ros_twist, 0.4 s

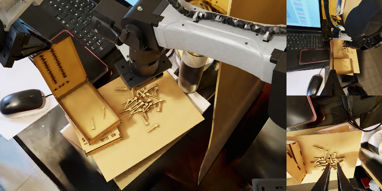R 239 -50 92, 6 3 -100, 51 -86 0, 17. L 246 131 233, 29 -65 -70, -76 -61 25, 3. Camera -106 -52 748, 43 0 -90, 0 -100 0

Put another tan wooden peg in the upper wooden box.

right_twist: {linear: {x: 0.023, y: -0.002, z: -0.035}, angular: {x: 0.00, y: 0.00, z: 0.00}}
right_gripper: {position: 0.017}
left_twist: {linear: {x: 0.000, y: 0.000, z: 0.000}, angular: {x: 0.00, y: 0.00, z: 0.00}}
left_gripper: {position: 0.000}
